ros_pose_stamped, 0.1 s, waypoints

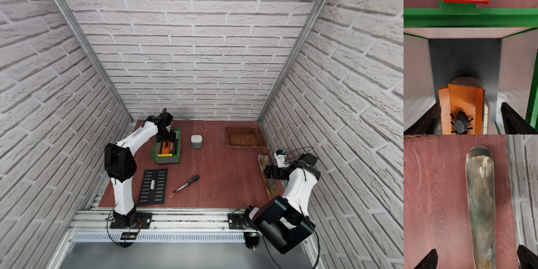R 218 -469 142, 42 -2 -91, -6 -100 0, 94. L 448 168 113, 25 -1 -97, 6 -100 2, 75. Camera -52 -55 810, 62 -1 -78, 0 -100 1
right_pose: {position: {x: 0.2176, y: -0.4685, z: 0.1419}, orientation: {x: 0.977, y: -0.029, z: 0.213, w: 0.006}}
right_gripper: {position: 0.0944}
left_pose: {position: {x: 0.4481, y: 0.1676, z: 0.1127}, orientation: {x: 0.992, y: 0.031, z: 0.124, w: 0.007}}
left_gripper: {position: 0.0752}

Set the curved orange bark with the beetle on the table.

right_pose: {position: {x: 0.2176, y: -0.4680, z: 0.1417}, orientation: {x: 0.976, y: -0.026, z: 0.215, w: 0.009}}
right_gripper: {position: 0.0942}
left_pose: {position: {x: 0.4513, y: 0.1732, z: 0.1050}, orientation: {x: 0.992, y: 0.028, z: 0.123, w: -0.005}}
left_gripper: {position: 0.0763}
